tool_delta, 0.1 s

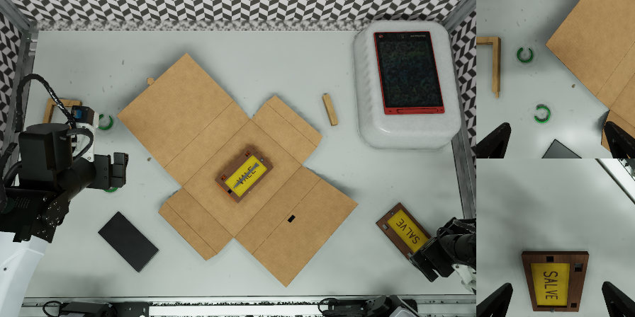R 435 804 -5, 0 100 1, -78 0 -63, 90. L -270 677 176, 5 85 52, 99 0 -10, 91. Camera 851, 1 97 25, 100 -1 0

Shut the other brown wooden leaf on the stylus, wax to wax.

R500498509499500499501 L500500500500500500501
